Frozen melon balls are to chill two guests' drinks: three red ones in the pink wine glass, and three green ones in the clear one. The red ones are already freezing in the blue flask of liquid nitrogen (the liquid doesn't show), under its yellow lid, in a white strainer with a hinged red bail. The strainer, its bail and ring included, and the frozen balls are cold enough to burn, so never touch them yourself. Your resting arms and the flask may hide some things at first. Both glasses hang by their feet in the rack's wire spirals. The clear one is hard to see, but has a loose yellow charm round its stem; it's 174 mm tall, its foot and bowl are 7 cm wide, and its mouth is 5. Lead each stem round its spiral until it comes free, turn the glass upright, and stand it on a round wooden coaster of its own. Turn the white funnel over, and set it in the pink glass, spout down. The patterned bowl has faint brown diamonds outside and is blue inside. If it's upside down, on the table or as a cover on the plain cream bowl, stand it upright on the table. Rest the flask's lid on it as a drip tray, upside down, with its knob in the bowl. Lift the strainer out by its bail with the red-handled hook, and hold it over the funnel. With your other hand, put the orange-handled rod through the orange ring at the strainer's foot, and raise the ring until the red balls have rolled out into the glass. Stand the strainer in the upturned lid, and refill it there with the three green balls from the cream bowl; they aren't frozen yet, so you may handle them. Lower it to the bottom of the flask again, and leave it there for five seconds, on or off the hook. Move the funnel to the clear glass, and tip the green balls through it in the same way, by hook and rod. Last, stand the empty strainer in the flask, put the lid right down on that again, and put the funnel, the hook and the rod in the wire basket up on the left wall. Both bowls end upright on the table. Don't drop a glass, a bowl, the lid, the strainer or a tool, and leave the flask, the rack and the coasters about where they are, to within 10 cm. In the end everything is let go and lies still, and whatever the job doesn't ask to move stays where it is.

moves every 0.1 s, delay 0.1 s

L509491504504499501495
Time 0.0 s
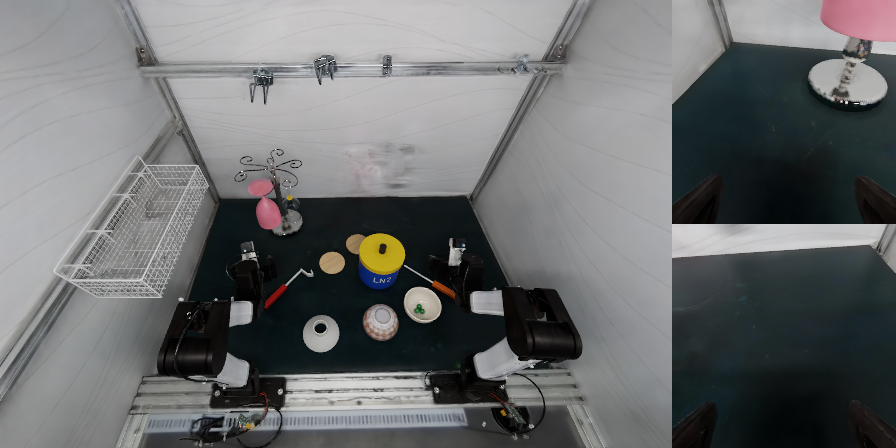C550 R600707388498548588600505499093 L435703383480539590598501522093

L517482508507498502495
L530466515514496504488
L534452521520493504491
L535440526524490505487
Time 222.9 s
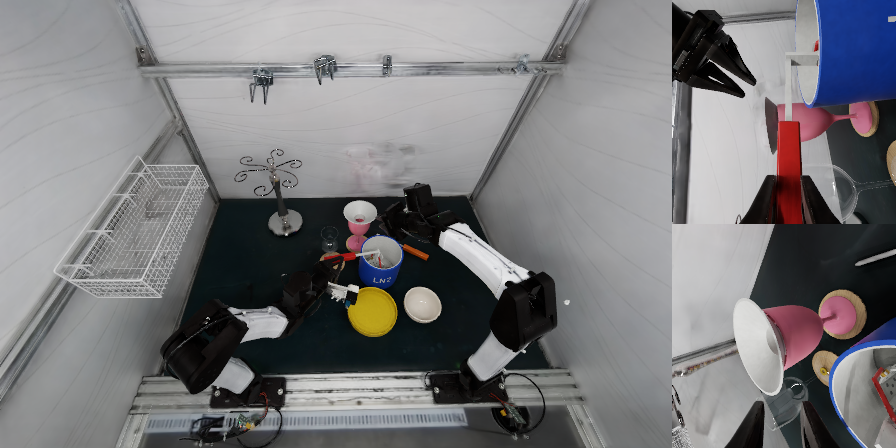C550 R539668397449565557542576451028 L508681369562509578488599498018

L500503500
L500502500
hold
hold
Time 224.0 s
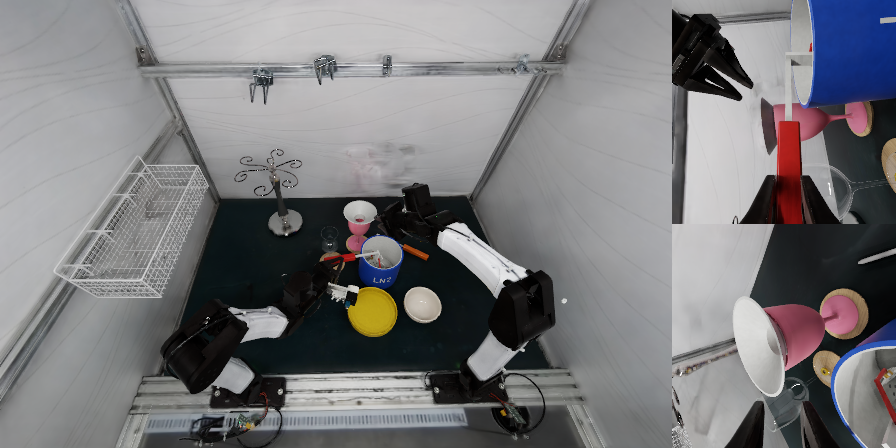C550 R537670398449565556543576451028 L508682369562511578487599496018

R498505506
R500500505
R500499504
R500500504
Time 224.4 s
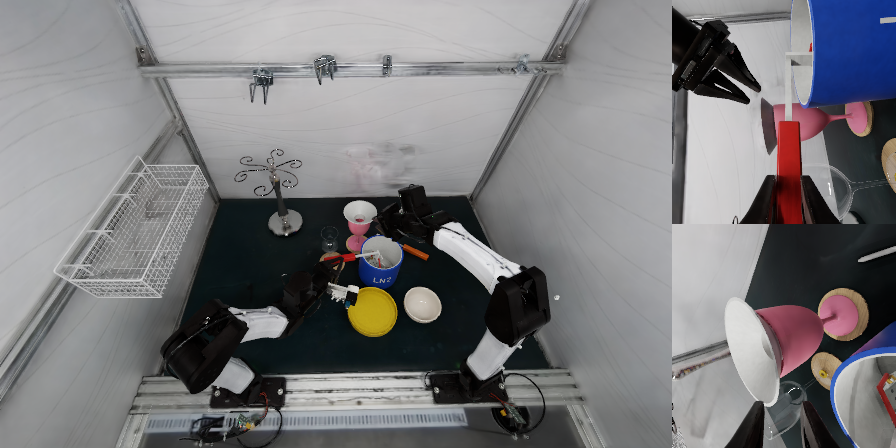C550 R536672399449566556543575451028 L508682369562511578487599496018

R500500504
R500500503
R500501503
R498504504
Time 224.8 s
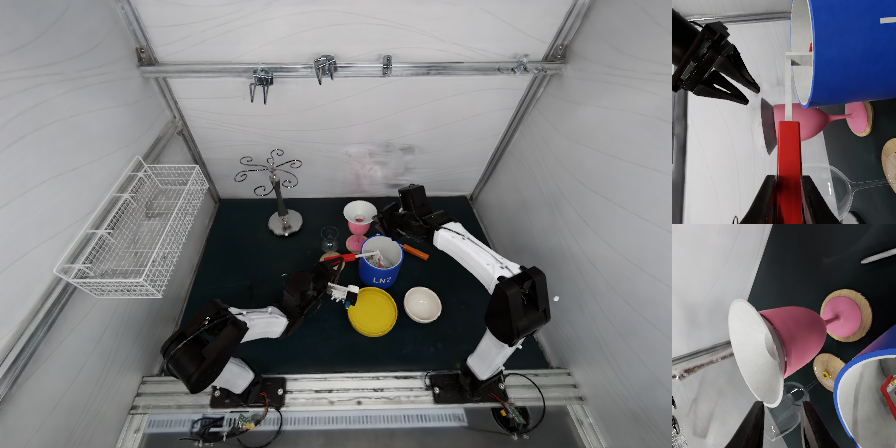C550 R536671399449565557542576451028 L508682369562511578487599496018

R496507506
R495509507
R494509506
R493507505
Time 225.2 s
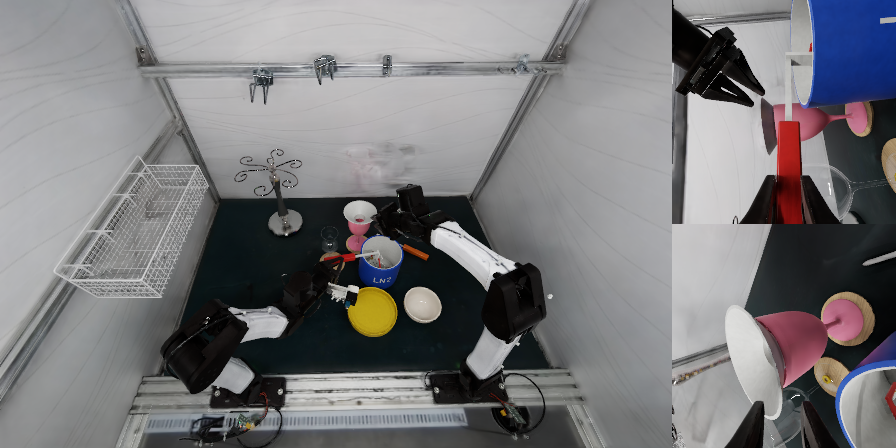C550 R535673401450565557542576450028 L508682369562511578487599496018

R493505505
R495502504
R496503504
R496503504
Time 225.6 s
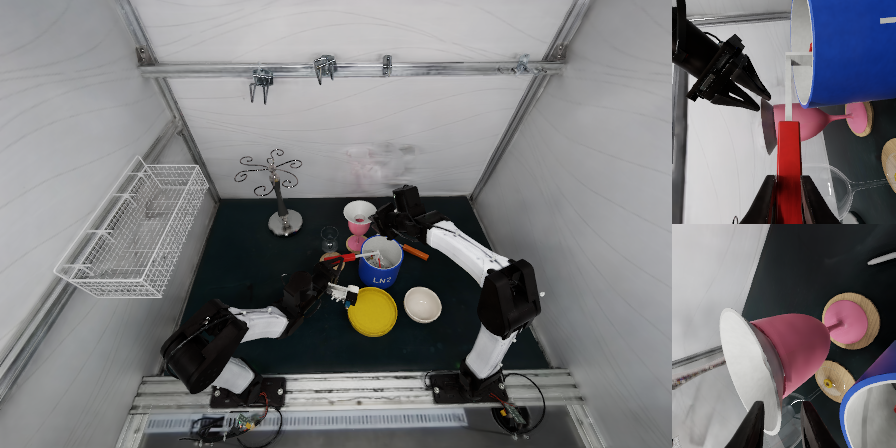C550 R534675403450565557542576450028 L508682369562511578487599496018

R495504504
R496504502
R497503500
hold
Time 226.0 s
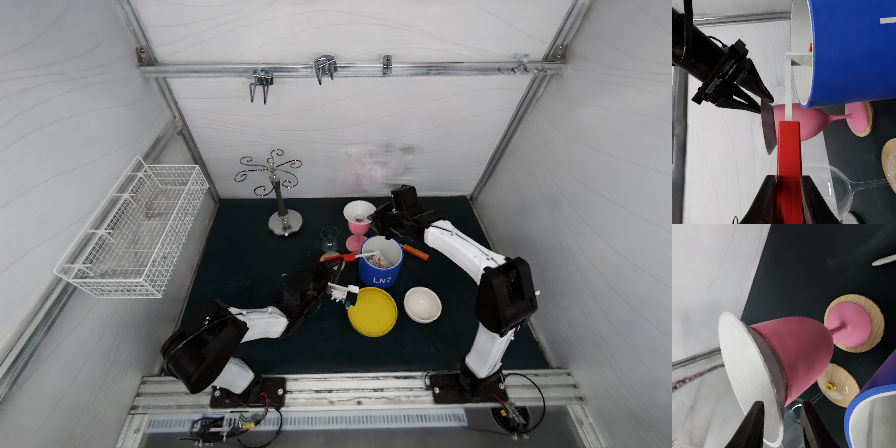C550 R533676404450565557542576451028 L508682369562511578487599496018

hold
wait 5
R500501500500499500495
R501501500500499500495
R500501500500499500495
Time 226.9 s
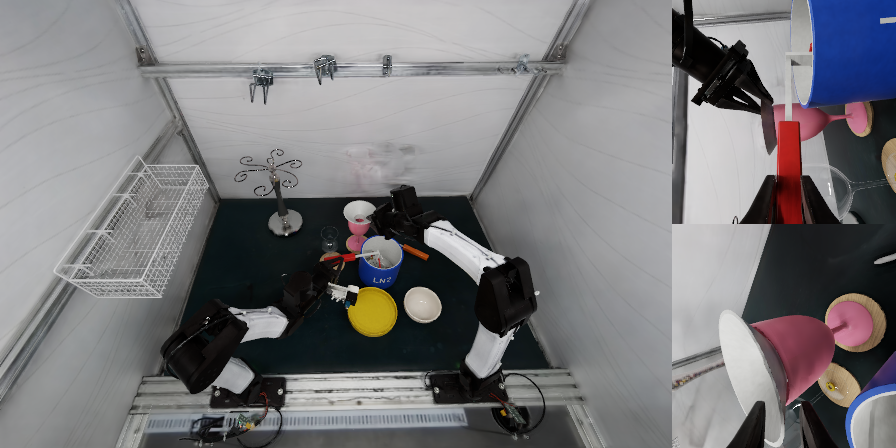C550 R532676404449565557542576451024 L508682369562511578487599496018

R500501500500499500495
R501501500500500500495
R500501499500499500495
R500501499500499500495
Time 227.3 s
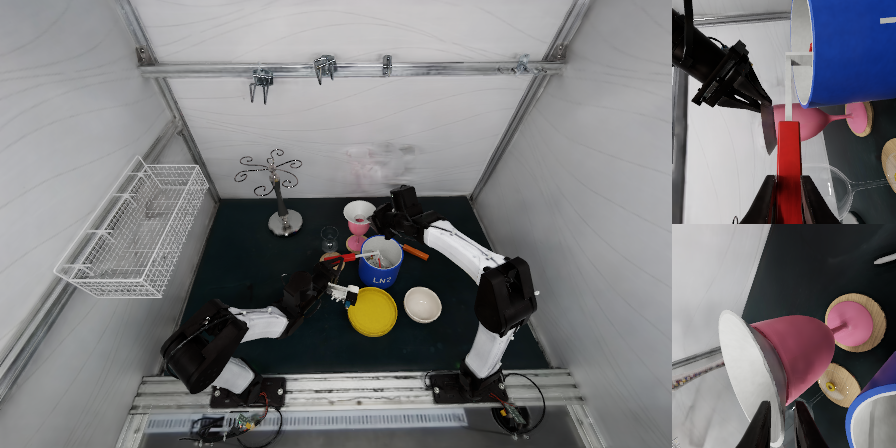C550 R532676404449565557542576451018 L508682369562511578487599496018

R501501499
hold
hold
hold
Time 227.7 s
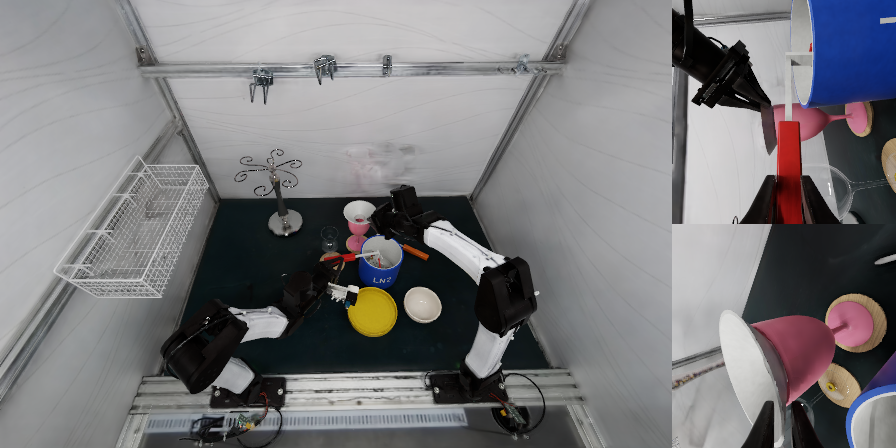C550 R532676404449565557542576451014 L508682369562511578487599496018

hold
R500501499500500500495
R500501499500500500495
hold
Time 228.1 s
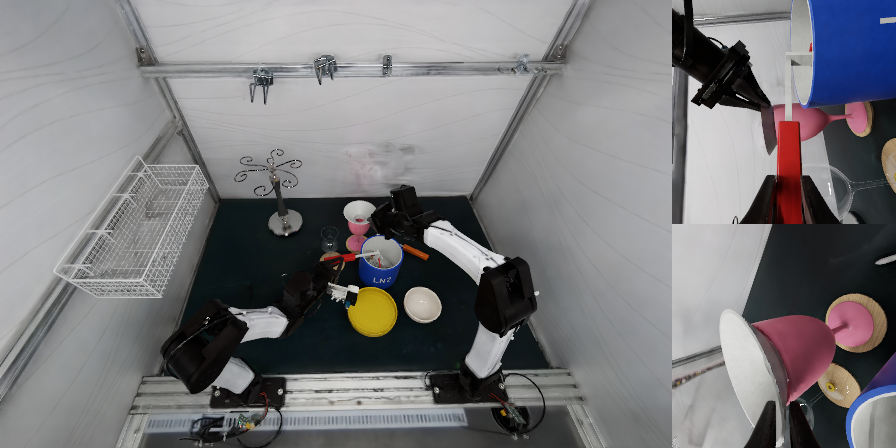C550 R532676404449565557543576451011 L508682369562511578487599496018

hold
hold
hold
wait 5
R500499500500500500495
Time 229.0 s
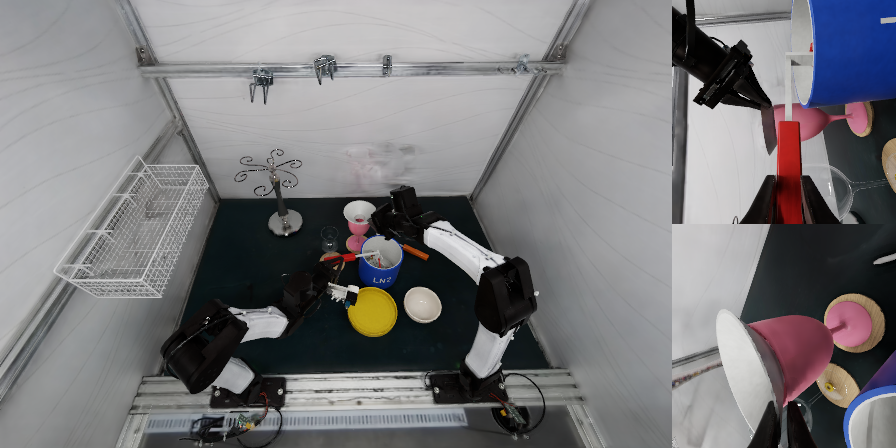C550 R532677404449565557543576451009 L508682369562511578487599496018

R500499500500500500495
hold
hold
hold
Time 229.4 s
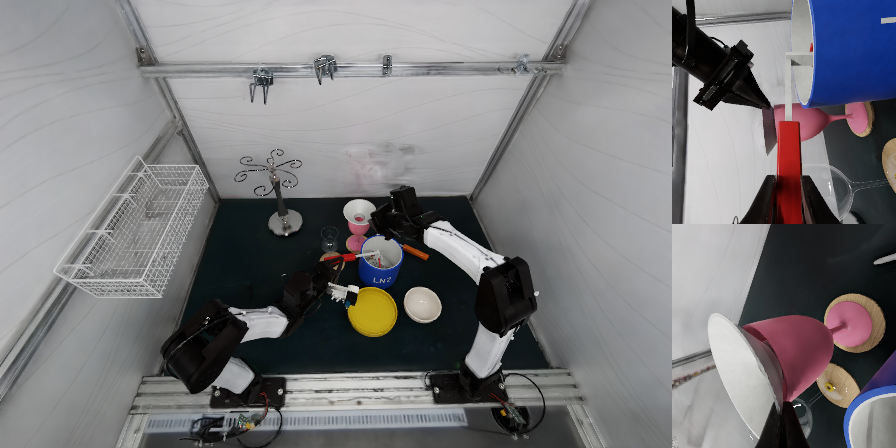C550 R532677404449565557543576451003 L508682369562511578487599496018

hold
R500491500
R501484499
R501472500
R500462500
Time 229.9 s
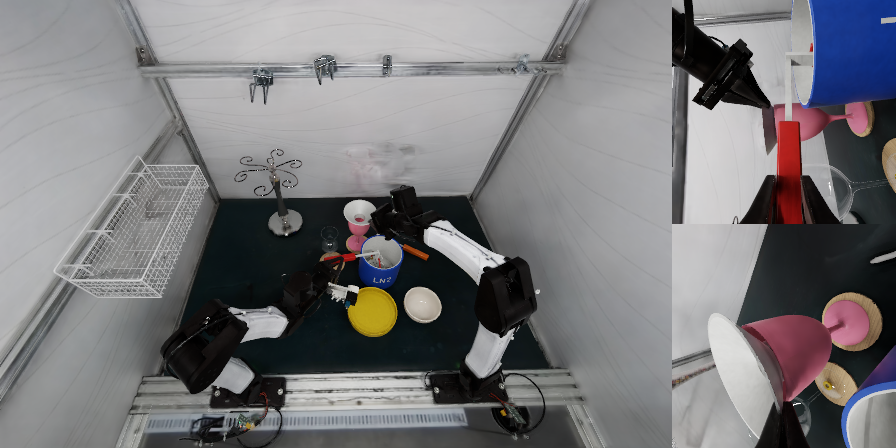C550 R532675403450566556543575450003 L508682369562511578487599496018

R496457498501499501500
R493460494500497500500
R480470482499489500500
R465479471499480499500
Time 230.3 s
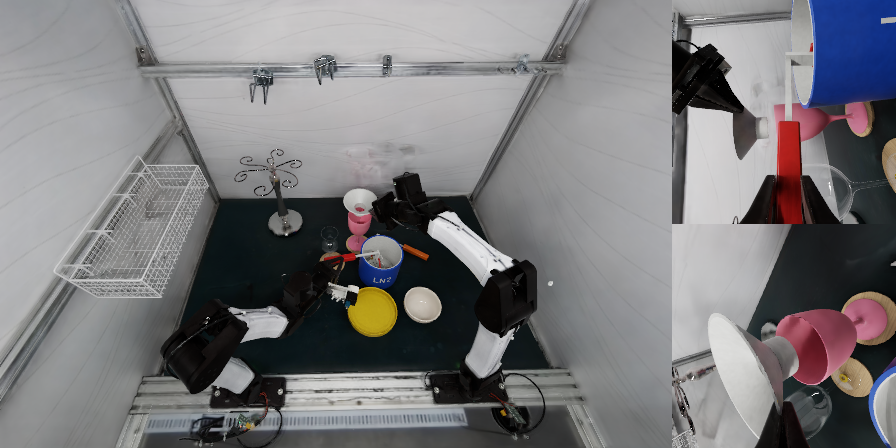C550 R531661404448563558543578454003 L508682369562511578487599496018

R452493461499474499500
R447499458499471500500
R452504464499474500500
R458504470500477501500
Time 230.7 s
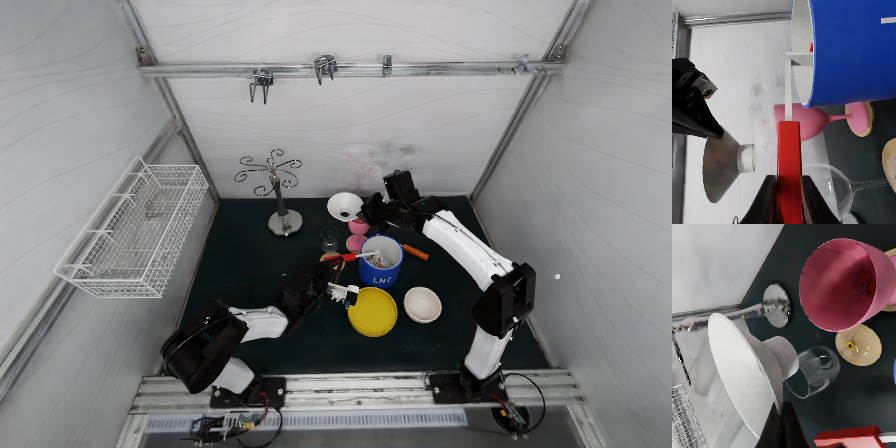C550 R519659394437564544552577464003 L508682369562511578487599496018

R470502481501484501500
R481500488502489502500
R489498494502494502500
R493498498501496502500
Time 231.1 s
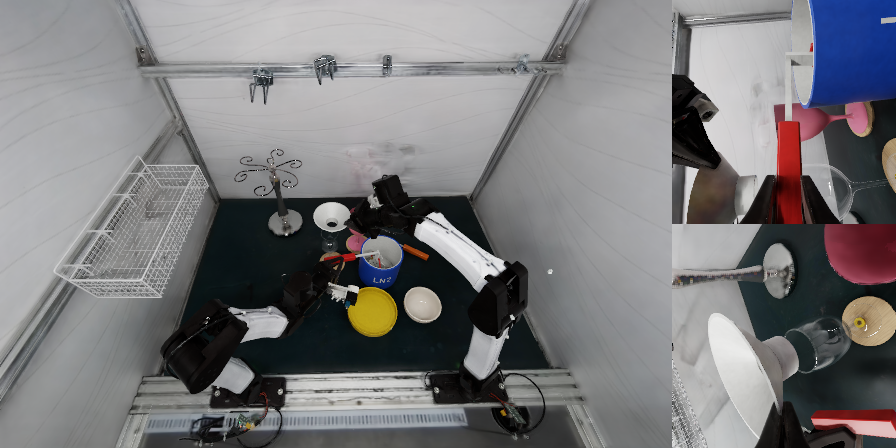C550 R511660387431563534557577472003 L508682369562511578487599496018

R493499499501497501500
R494499499
R494499499
R495499499
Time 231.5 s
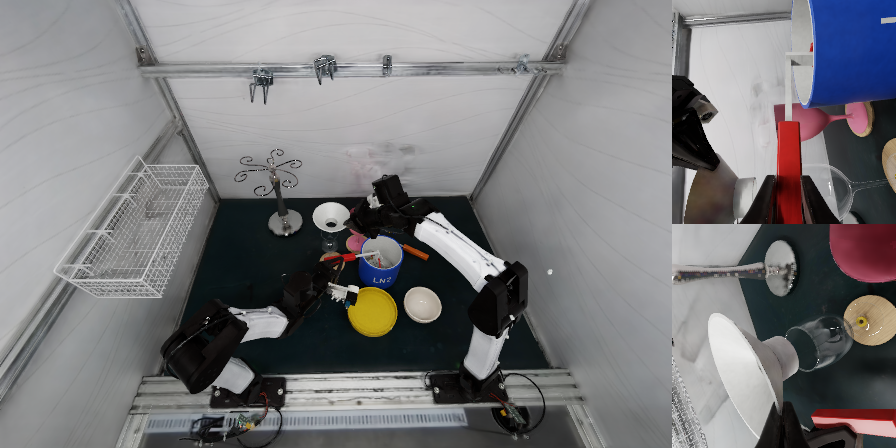C550 R511660387430563533557578473003 L508682369562511578487599496018

R495499500
R497499501
R498498502
R499496501
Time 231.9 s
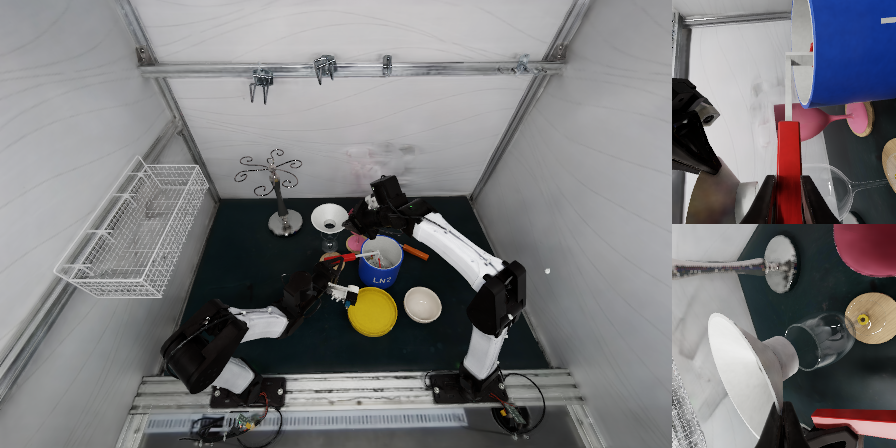C550 R510661387429563532557578474003 L508682369562511578487599496018

R499496501
R500497500
hold
hold
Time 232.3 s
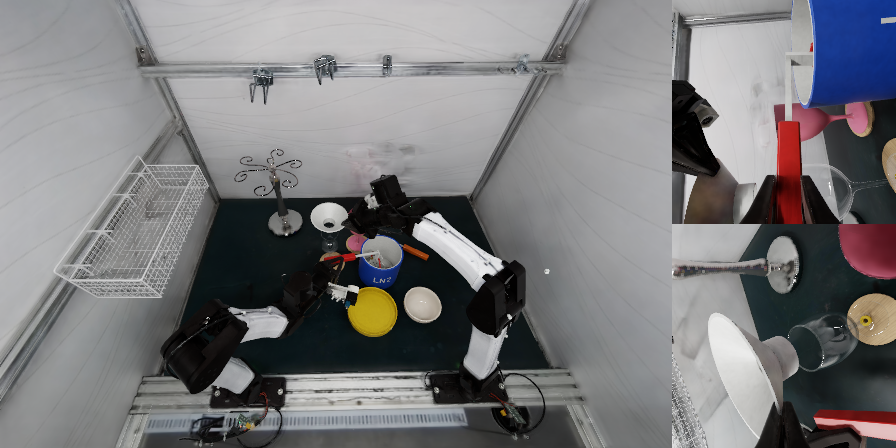C550 R509660387429562532557578474003 L508682369562511578487599496018

hold
R500508500497500497500
R499516500493500493500
R499517499493500493500
R501519497494501494500
R505517495495501495500
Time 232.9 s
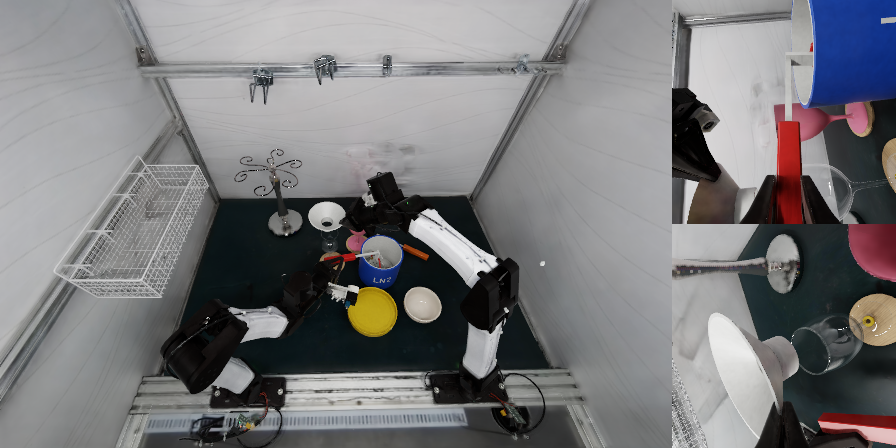C550 R507661388430565530559576473003 L508682369562511578487599496018

R506512497497501496500
R506511497497502496500
R506511498497502496500
R505509498499501498500
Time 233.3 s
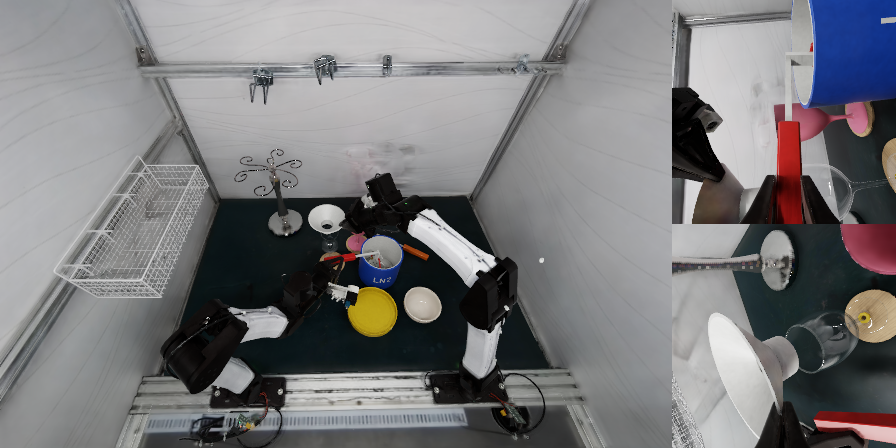C550 R508662387431566529560575472003 L508682369562511578487599496018

R504507497501501500500
R503506497
R502498499505501503500
R501494500506500504500
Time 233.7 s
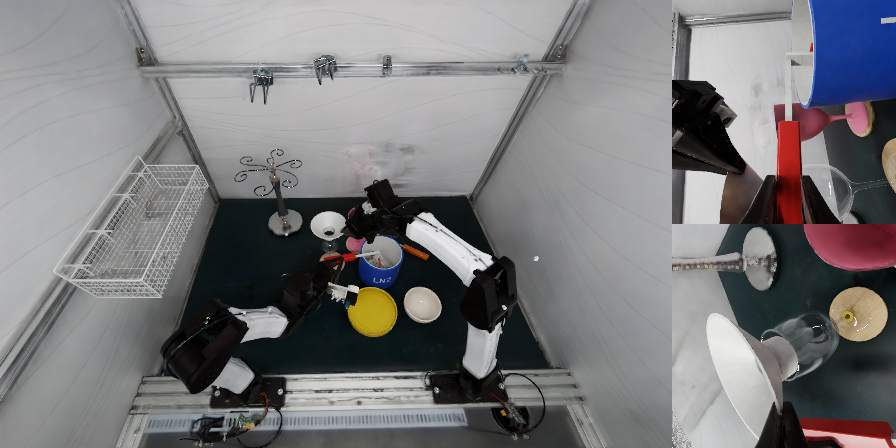C550 R509670386434570527562572469003 L508682369562511578487599496018

R500493501506500504500
R499490502506500505500
R499490502506500504500
R499496502503500502500
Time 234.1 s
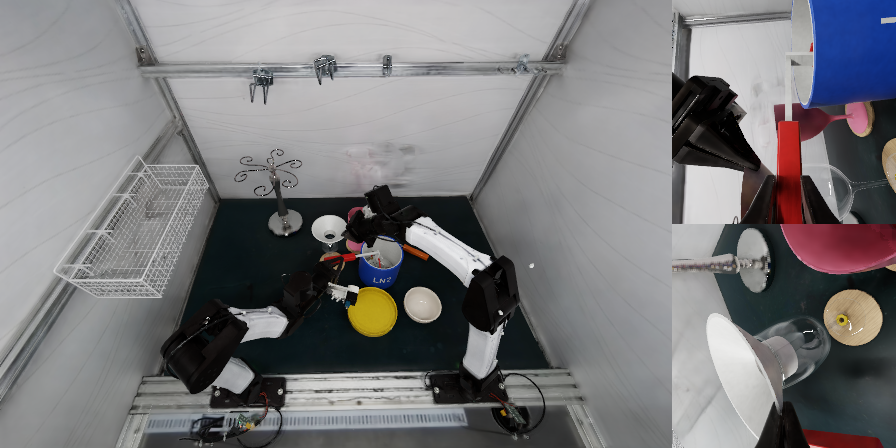C550 R509673386433568529562573470003 L508682369562511578487599496018

R499501502500500500500
R499501501499500500508
R499500501499500500508
R499500501500500500506
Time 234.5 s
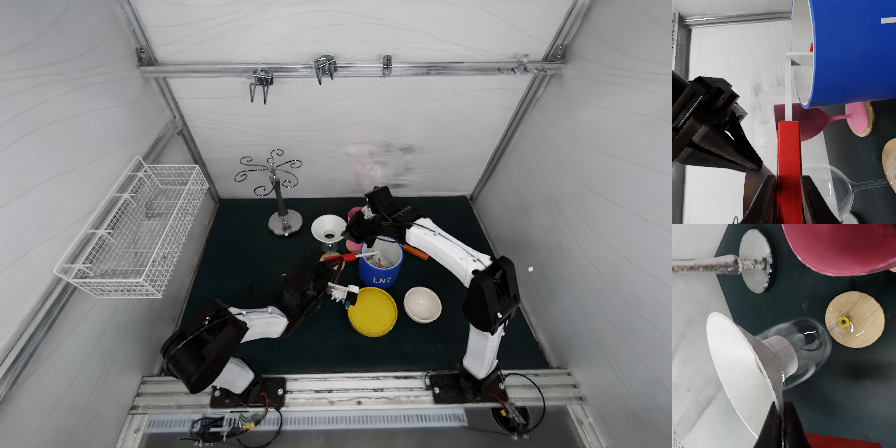C550 R509673386433568529561573470010 L508682369562511578487599496018

hold
hold
hold
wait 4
R499499501
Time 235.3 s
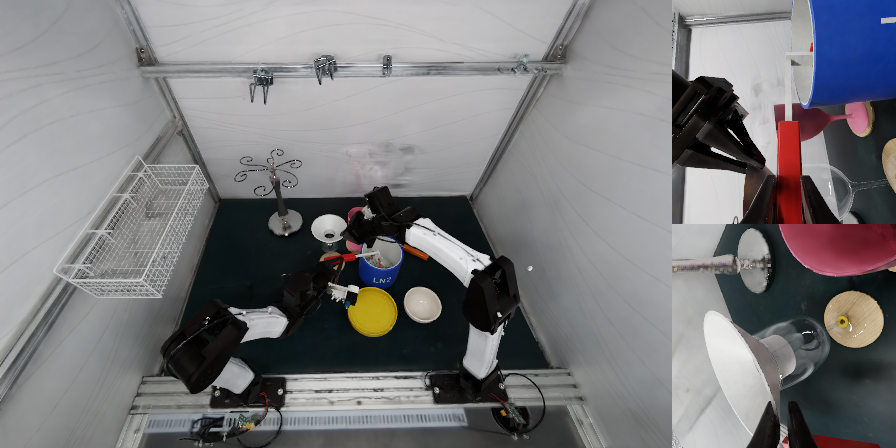C550 R509674386433568529561573470010 L508682369562511578487599496018

R509487497500500502500
R519476493501500503500
R534474494505496501505
R546470494510492499505
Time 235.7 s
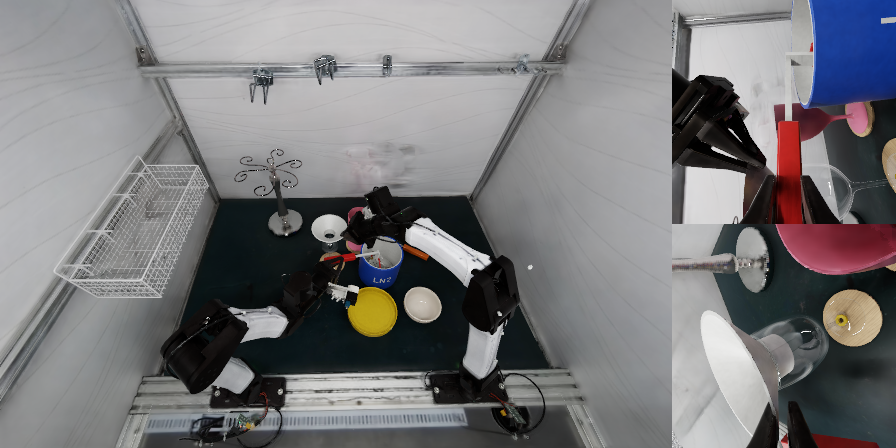C550 R510673386433568528562573470011 L508682369562511578487599496018

R551487508517486496500
R548509519522480493500
R545524522526476491500
R544527521528473491500
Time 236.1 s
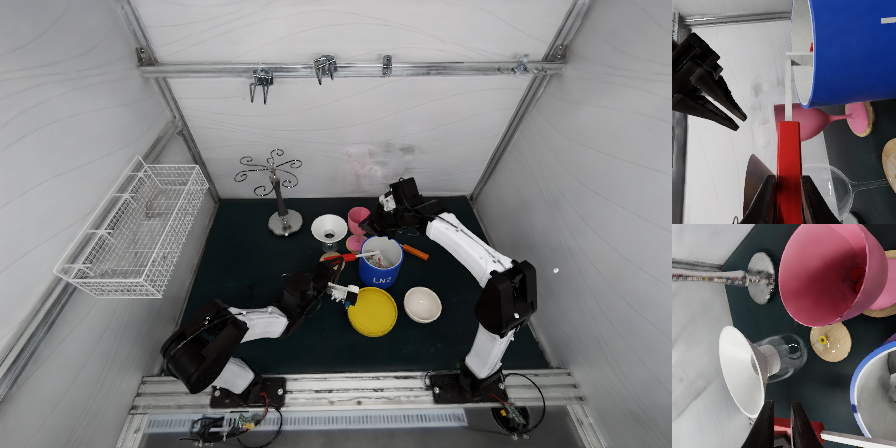C550 R526669392432566533566574488015 L508682369562511578487599496018

R543525519531472491505
R543520518533472491505
R544518515534472490505
R543516512535473490500
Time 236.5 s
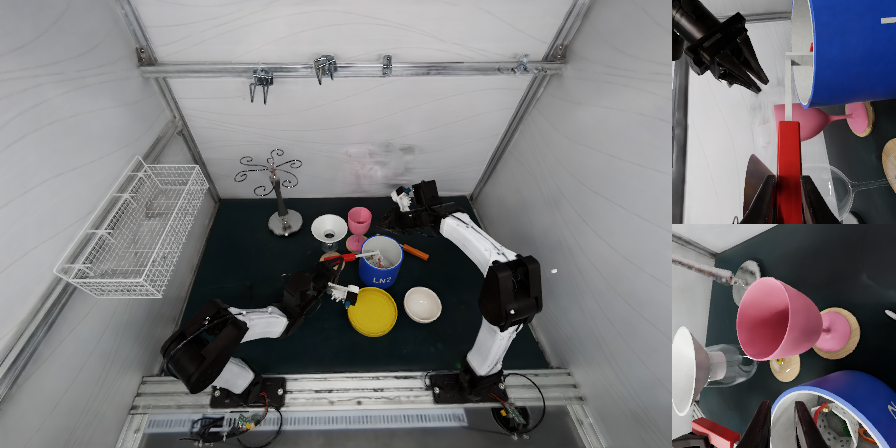C550 R544677400432564536573563527020 L508682369562511578487599496018

R544520510535474490500
R544524507535474489500
R543532506535475489506
R541538506534476489506
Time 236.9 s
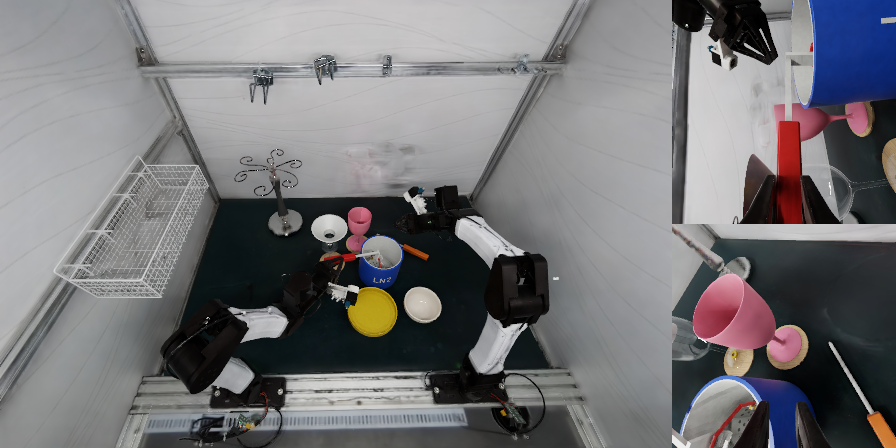C550 R558682405431560541571544555022 L508682369562511578487599496018

R538547501532477490508
R535551498532479491505
R528544493528482493505
R522534491525484494500
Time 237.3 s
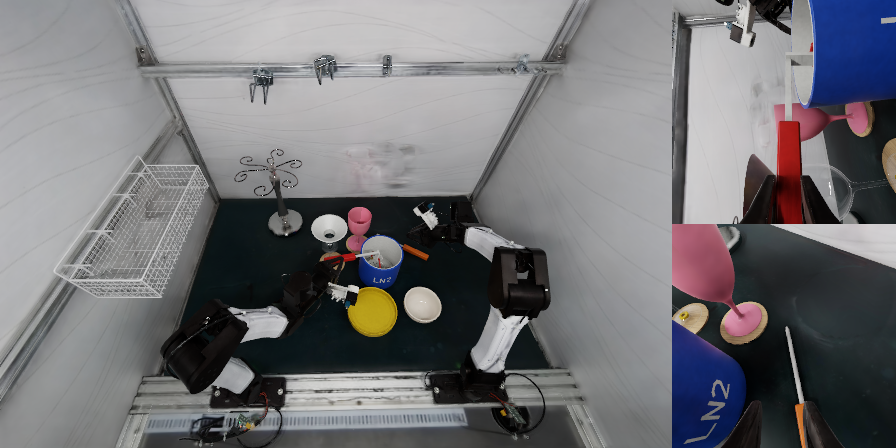C550 R573701405430557544562516577032 L508682369562511578487599496018

R510515494519488497500
R502503495513491500500
R498498495507494502500
R497500493503496503500
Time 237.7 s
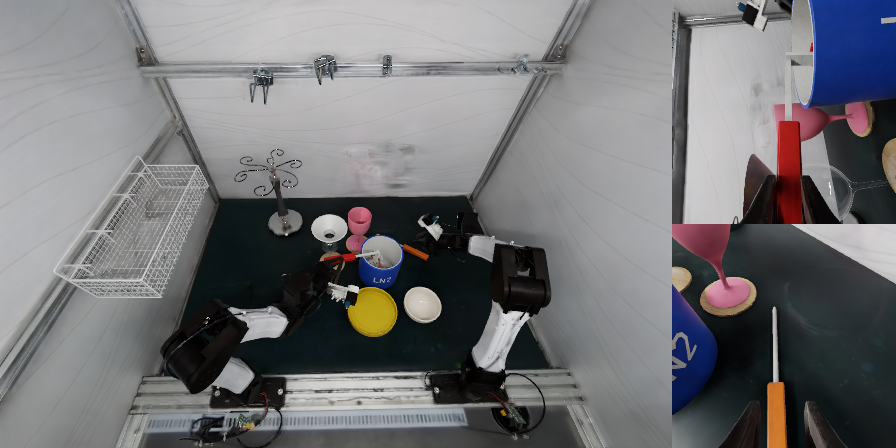C550 R577704406430553548556499583033 L508682369562511578487599496018

R497502492500497503500
R497503491499498504500
R498502492498499503500
R499501494498499503500
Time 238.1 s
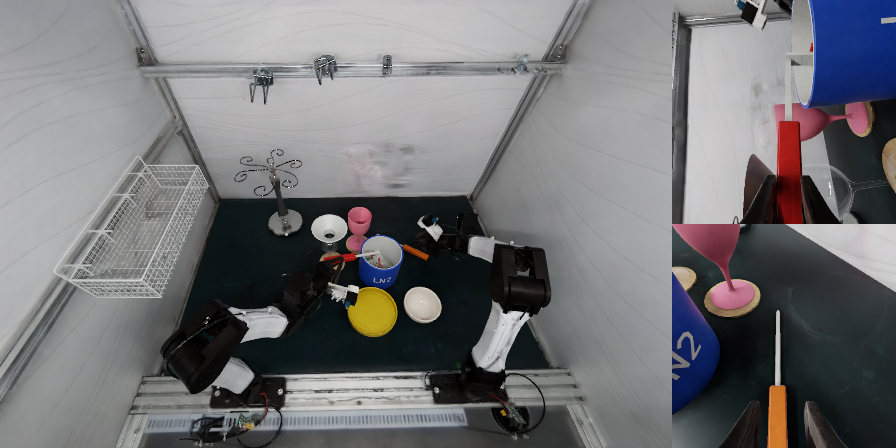C550 R576705404428551546554500584033 L508682369562511578487599496018

R499498498
R500498499
hold
hold
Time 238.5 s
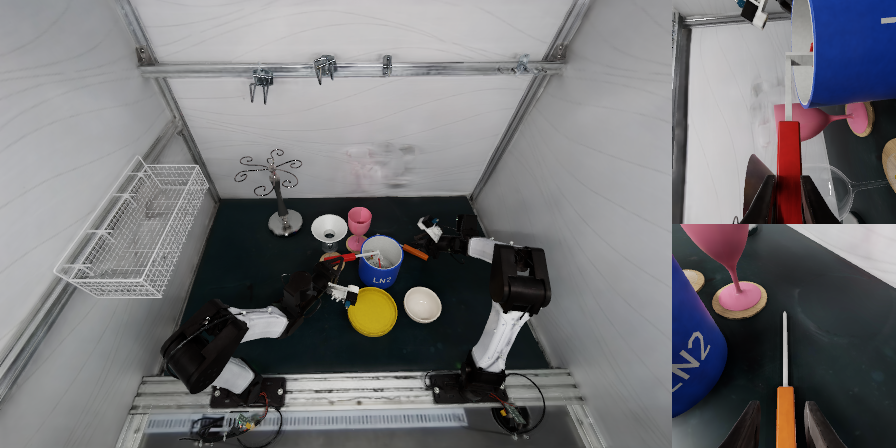C550 R575705404426550545553501585033 L508682369562511578487599496018

hold
R502510502
R502518503
R502519503
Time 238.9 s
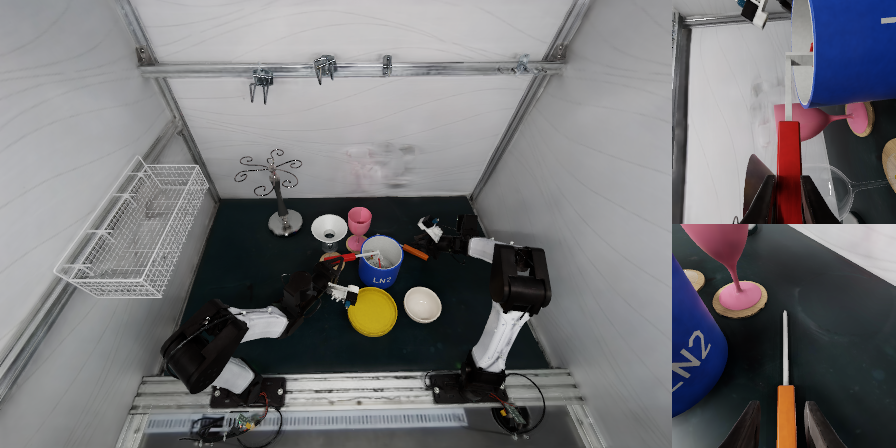C550 R575705404426550545553501585033 L508682369562511578487599496018

R501515502
R501508501
R501503502
R501503501
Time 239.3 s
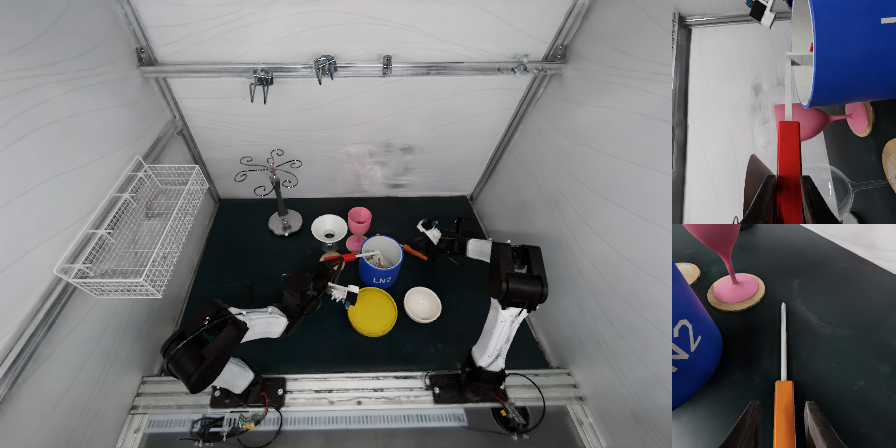C550 R576709404426550545553502585033 L508682369562511578487599496018

R500504501
R500504501
R500508500
R500513500
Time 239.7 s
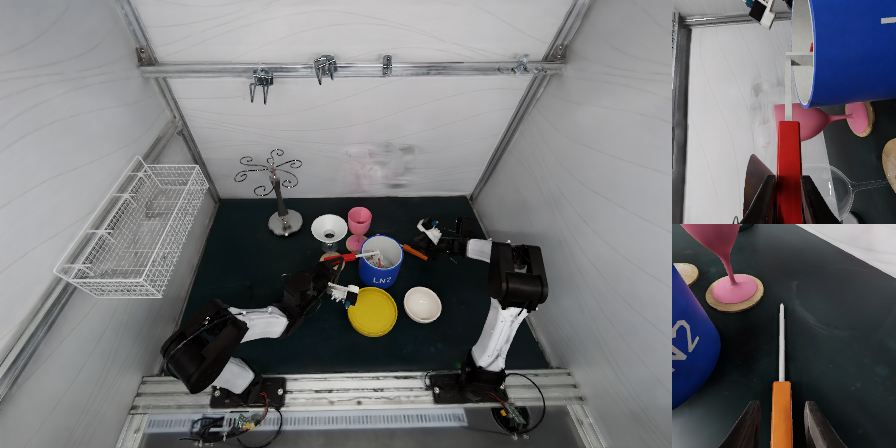C550 R576709405426550546553501585033 L508682369562511578487599496018

R500516499
R500515500
R500512501
R500510502
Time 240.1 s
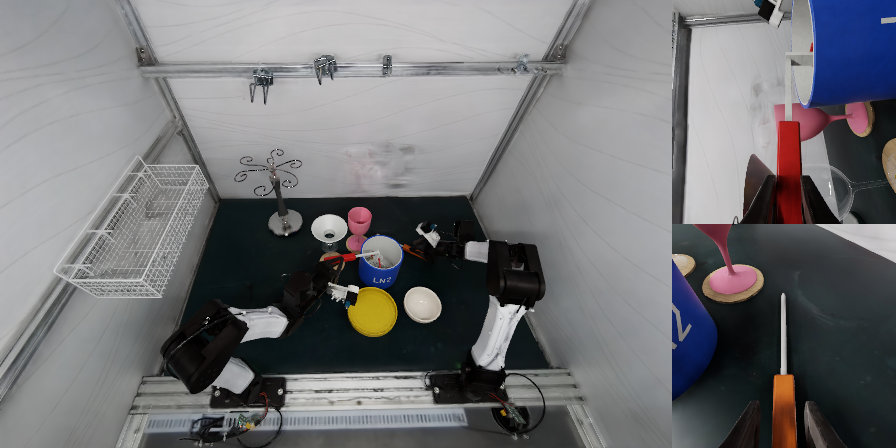C550 R576714404426551545553502585033 L508682369562511578487599496018

R500506501
R500507500
R500508500
R500510501
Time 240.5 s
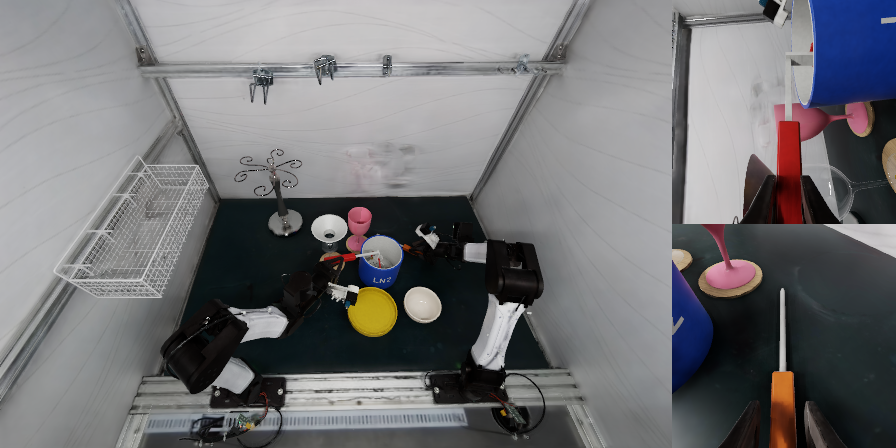C550 R576716404426550545553501585033 L508682369562511578487599496018

R500508500
R500505500
R500501500501501499466
R500501501501501499466
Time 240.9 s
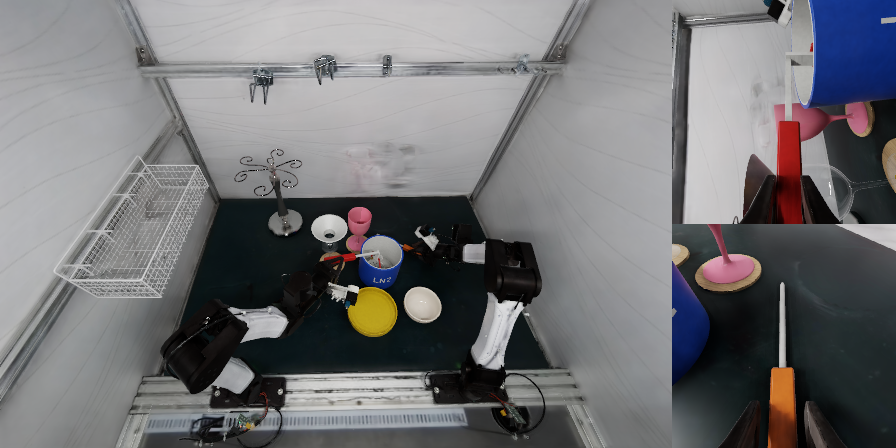C550 R576717404426550546553501585017 L508682369562511578487599496018

R500501500500501499483
R500501500499501499483
R500501500499501499483
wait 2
R502501500
R502501500
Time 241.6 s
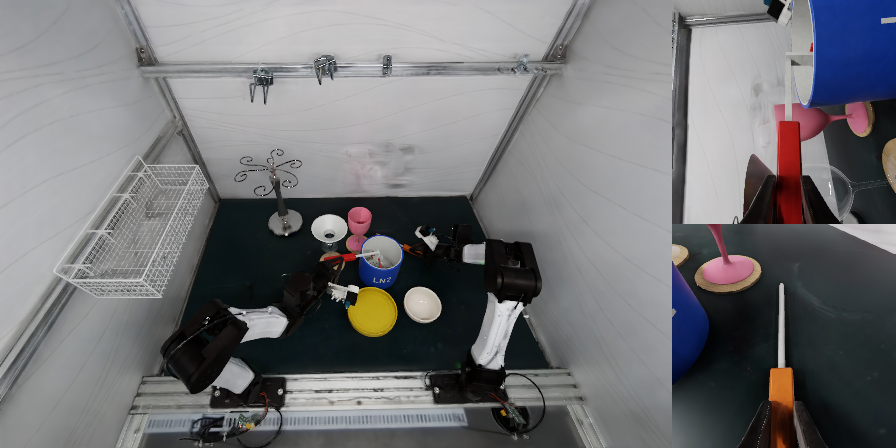C550 R576717404426550546553501585018 L508682369562511578487599496018

hold
L500498500
L500497500
L499492500
L500488500
L500482501500499500490
L500480501
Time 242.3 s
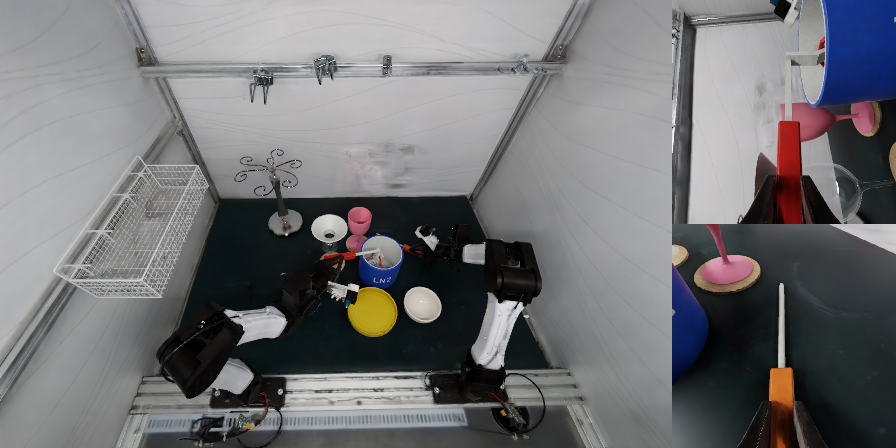C550 R576717405426550546553501585018 L508678369562509578488599497018

L499475501
L498469501
L498464501
L497462501
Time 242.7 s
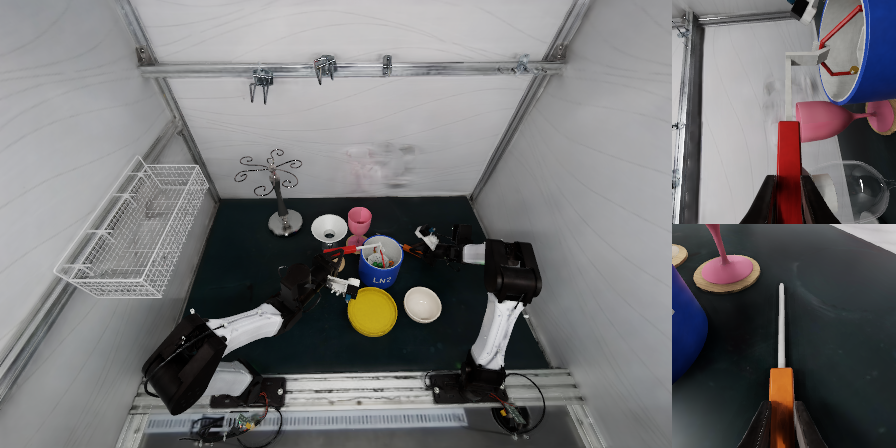C550 R576718405427550546554501584018 L508669369562508578489599499018

L497463500
L497465500497499502490
R500486500501500500490 L498466500496499503490
R500472501 L498465500496499503490
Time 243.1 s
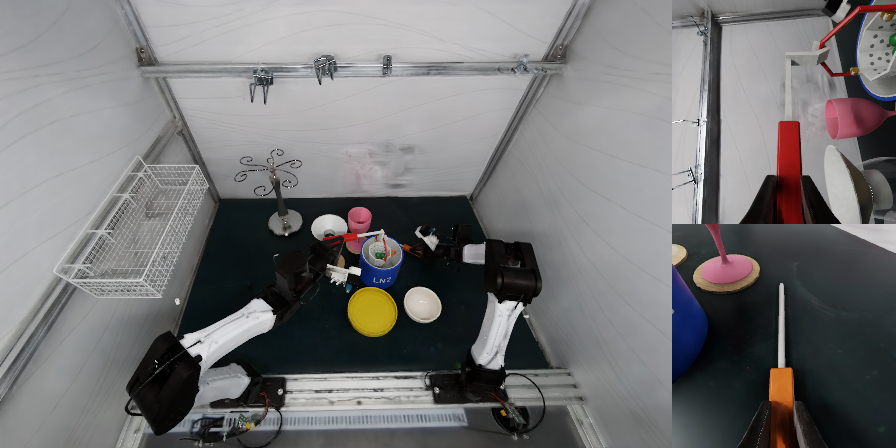C550 R576717405427550546554501584018 L508653369562506578490599500018

R500456501 L498463499496499503490
R498440502504498501490 L496460498497498502490
R496425501507497502490 L491461497497494502490
R495417498508497503490 L487462496497491501490
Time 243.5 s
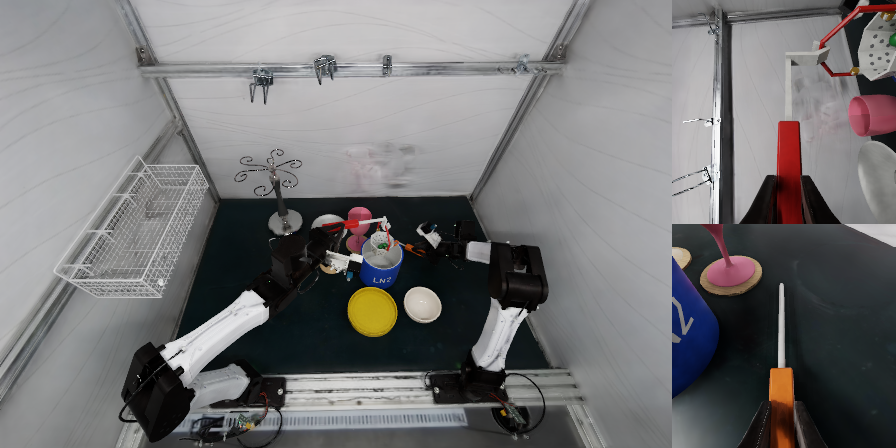C550 R577708402430555545556503583018 L508638369561507579489599499018

R494417488507497503490 L480465495497486501490
R493420480505497503490 L475468495497482500490
R490430476504497503490 L471476496497479499490
R488439475504497503490 L470482496498478499490
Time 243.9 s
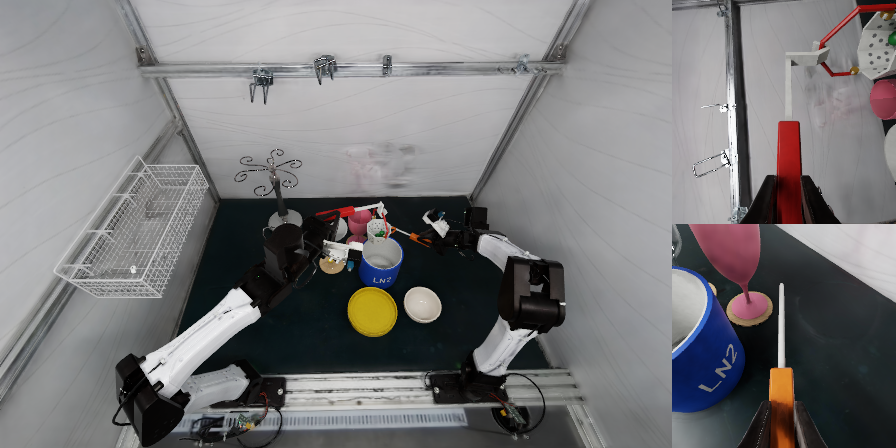C550 R576687397430554547556501583018 L504625367551507586490599499018

R487446476504497504490 L469486498498478499490
R485451475503497504490 L468487498498478498490
R481453473502497504490 L467486498499477497490
R479457474502497504490 L469486496500479497490
